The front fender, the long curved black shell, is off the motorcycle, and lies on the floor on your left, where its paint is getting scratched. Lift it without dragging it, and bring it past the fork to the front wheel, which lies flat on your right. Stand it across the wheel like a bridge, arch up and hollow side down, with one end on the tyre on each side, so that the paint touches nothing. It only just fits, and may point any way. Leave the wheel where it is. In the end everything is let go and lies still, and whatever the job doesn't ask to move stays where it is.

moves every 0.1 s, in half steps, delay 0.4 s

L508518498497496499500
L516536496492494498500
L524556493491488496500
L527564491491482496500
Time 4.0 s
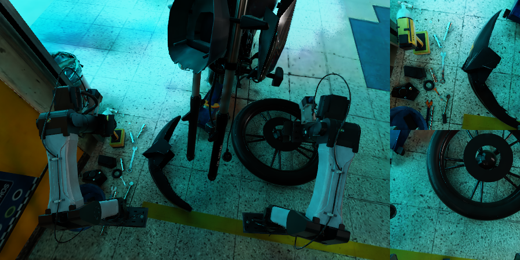C561 R587668341503587549600499495092 L411669349503587549600499495093

L524554489492482498500
L523554487492480498500
L522558490494478497500
L524566486492478498500
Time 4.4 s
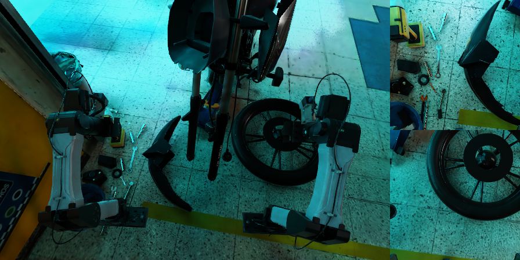C561 R587668341503587549600499495092 L415678348505590544600496497093

L526568485492476498500
L526568485492476498500
L526568485492476498500
L524568486492474498500
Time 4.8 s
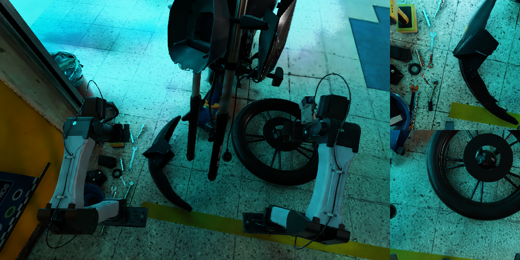C561 R587668341503587549600499495092 L420689346504593537600495504093

L526568485492474498500
L526568485492476498500
L526572485490476499500
L528576484490476499500
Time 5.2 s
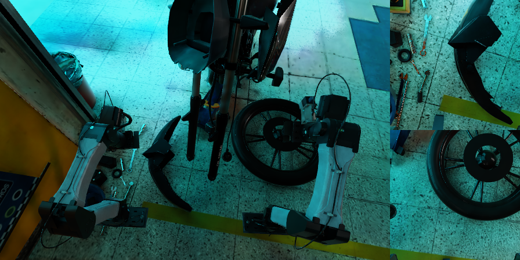C561 R587668341503587549600499495092 L426703343502595530599494512093

L527578482488476500500
L526576481488476500500
L526576481488476500500
L528576480490476499500
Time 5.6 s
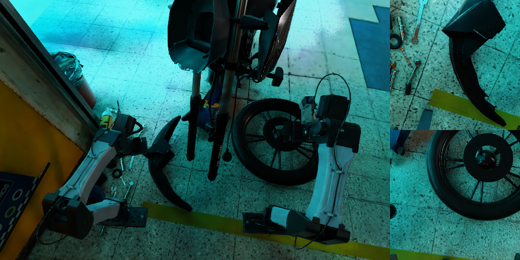C561 R587668341503587549600499495092 L431715340501597525598493521093

L527576478491476500500
L527576475491476500500
L523572475489476501500
L512546484494482501500
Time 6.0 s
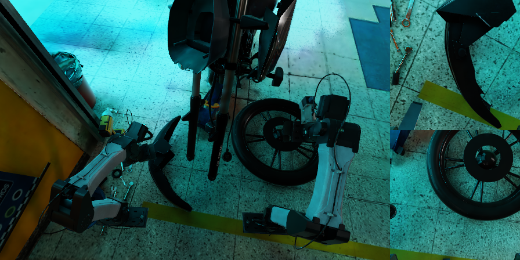C561 R587668341503587549600499495092 L437728336501598518595494530093

L510538485496484500500
L514536488497486499500
L514540485494488501500
L512536484494488501500
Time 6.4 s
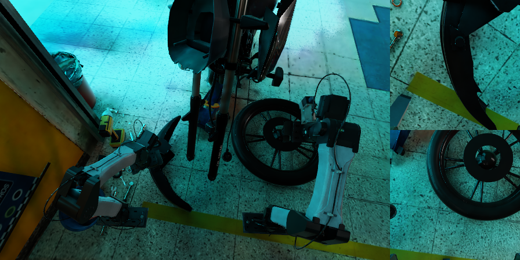C561 R587668341503587549600499495092 L442740332500599512592496538093

L508524491497490499500
L507520492497492499500
L507518492497494499500
L508520491497494499500
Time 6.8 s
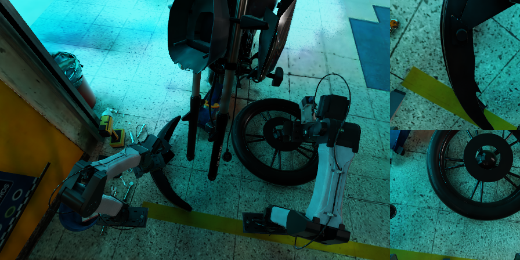C561 R587668341503587549600499495092 L444746330499599510590497543093

L508520491497494499500
L508520491496494498500
L508518491496494498500
L507512492
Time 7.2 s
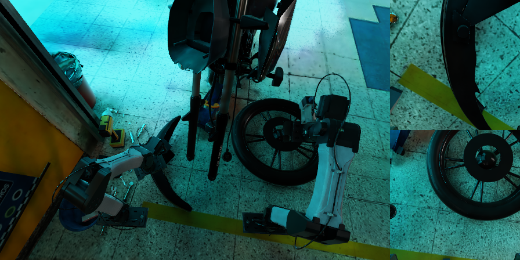C561 R587668341503587549600499495092 L445749329499600509589497546093

L505508493
L504506495
L505504497
L505504497
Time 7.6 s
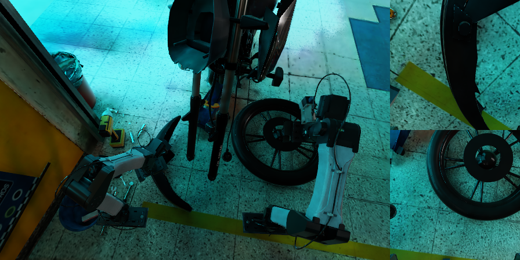C561 R587668341503587549600499495092 L446751328499600508588497548093

L505504497
L505504497
L505504497
L505504497
L503504498
L501502497
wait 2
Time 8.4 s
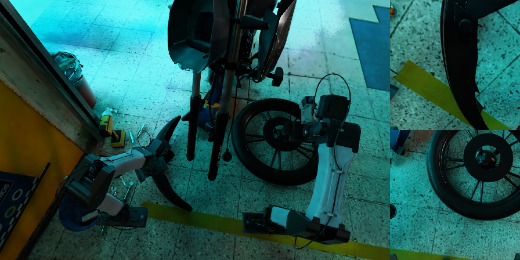C561 R587668341503587549600499495092 L446752328499600508587497549093

hold
L501516502
L500532504
L498556504500500500500
L494568501
L493576499500500500500
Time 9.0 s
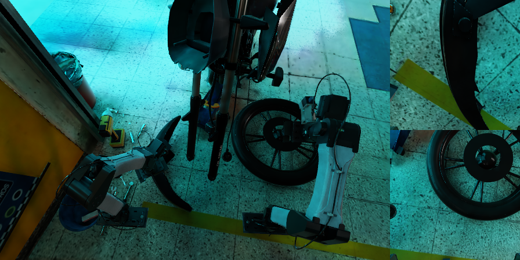C561 R587668341503587549600499495092 L447752328499600508587497549093

L492580498
L490582499
L488584500
L488554500
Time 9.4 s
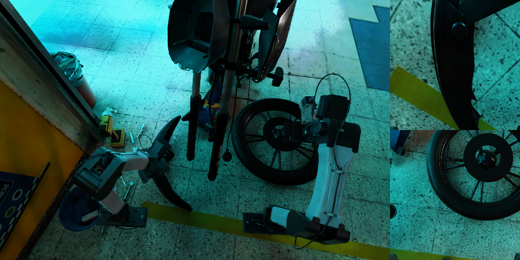C561 R587668341503587549600499495092 L448762329501599510587494549093

L489554501
L495564512
L493554508
L497552511
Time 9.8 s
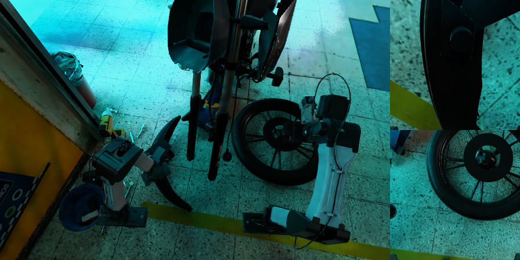C561 R587668341503587549600499495092 L447776329501599510587494550093

L505546525505502497500
L504548523
L497542515
L499536519
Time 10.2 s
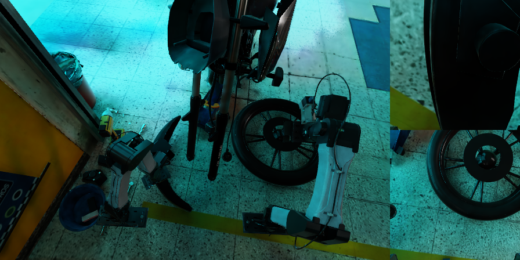C561 R587668341503587549600499495092 L446786328500600508587496550093

L502530520
L500524516
L500520516
L500518516
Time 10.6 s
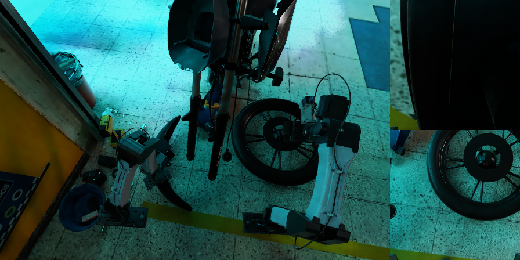C561 R587668341503587549600499495092 L446794329501600509586495550093

L500518516
L500518516
L501516513
L502512515
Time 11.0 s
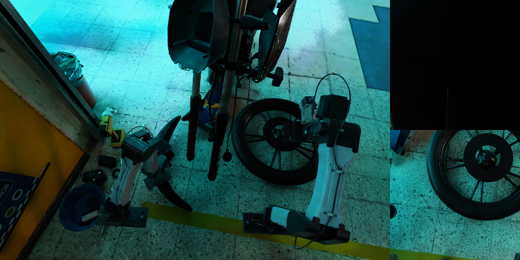C561 R587668341503587549600499495092 L446798330501600509587495550093

L502506515
L502504515
L502502515
L501502513
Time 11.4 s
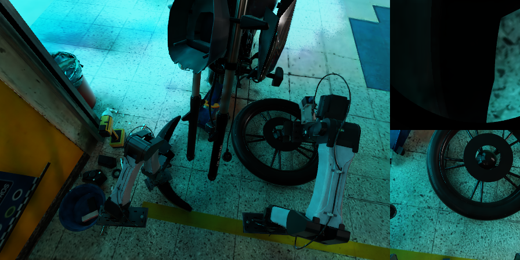C561 R587668341503587549600499495092 L446801330501600509587495550093

L501502513
L501502513
L501502513
L501502513
L500502512
L499502507
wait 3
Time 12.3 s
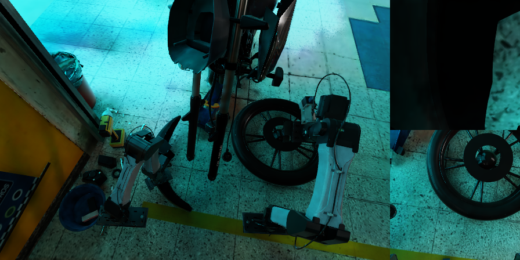C561 R587668341503587549600499495092 L447801331501600510587494550093

L499500503500502500460
L499500503500502500460
L501500502500500500460
L501500502500502500460
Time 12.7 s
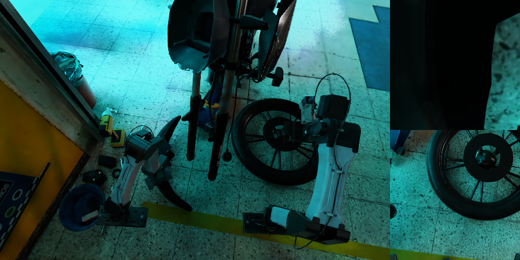C561 R587668341503587549600499495092 L447801331501600510587494549093

L502500503500502500460
L502500503500502500460
L506480519506502499490
L510462538514500497490
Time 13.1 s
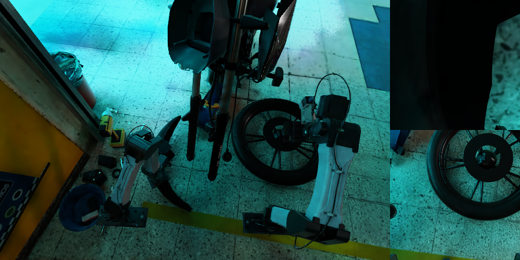C561 R587668341503587549600499495092 L446801331501600510587494549059

L509436552519500496490
L511410567524500493490
L518384572527504491460
L523368572527506491460
L516358556525504495460
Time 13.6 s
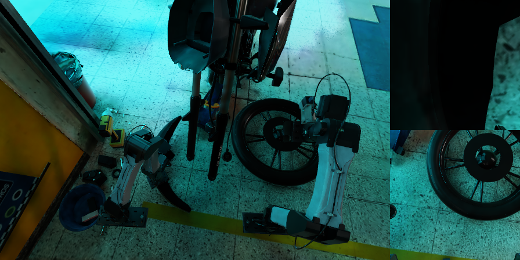C561 R587668341503587549600499495092 L445800331499600509587496550058

L508354546523500496460
L507394540521498497460
L508434542521498497490
L505464536518498499490
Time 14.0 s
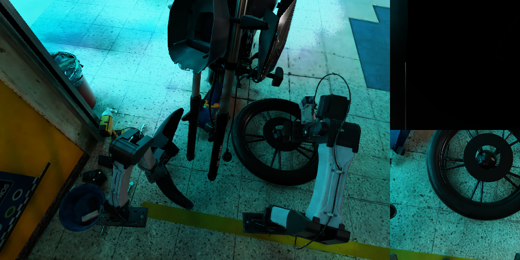C561 R587668341503587549600499495092 L446786335502599512587492549048

L502470531516498500490
L503470533516498500490
L503470533516498500490
L503470533516498500490
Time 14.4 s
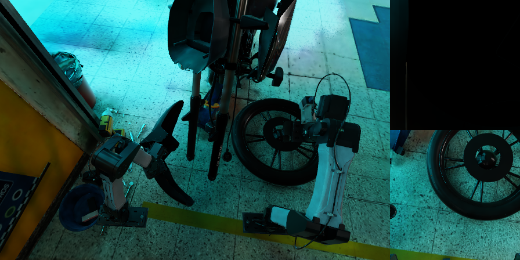C561 R587668341503587549600499495092 L447774337504599514587490548048

L504470532516498500490
L500456541522498494490
L496444546526498490490
L489422557535500485490
L487408567543502478490
L485394571548506475490
L484386569551508473490
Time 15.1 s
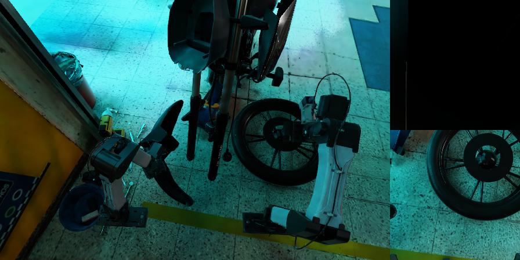C561 R587668341503587549600499495092 L446773337504599516587488549048

L485382562551512473490
L487380558553514472490
L491376553554518474490
L494370550556520473490
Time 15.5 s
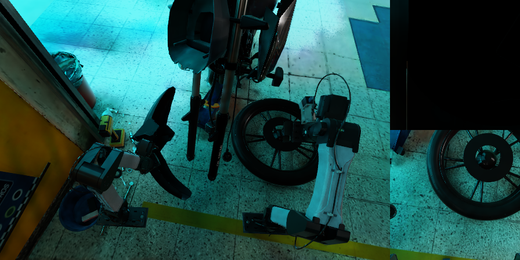C561 R587668341503587549600499495092 L442763344514594532583472548048

L500366541559522474490
L504362535561524474490
L509358525561528474490
L514358517560532475490
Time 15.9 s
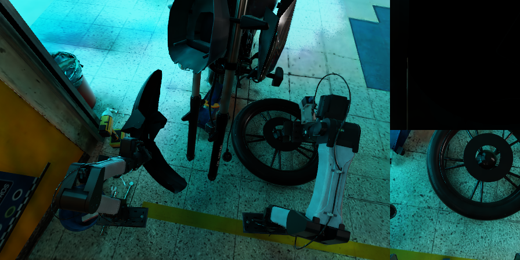C561 R587668341503587549600499495092 L435749351524583550578453541048

L523358503561534477490
L527358491561538477490
L533360477563542478490
L535360469562544479490
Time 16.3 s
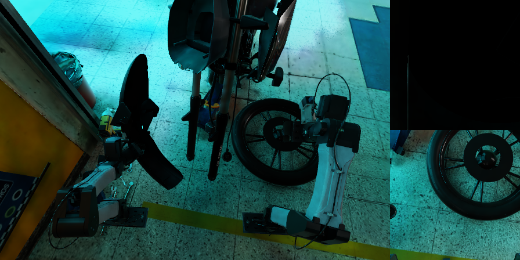C561 R587668341503587549600499495092 L431734355533566567572436527048

L543364455561548482490
L550366446559550482490
L558368437559554487490
L563370429556556489490
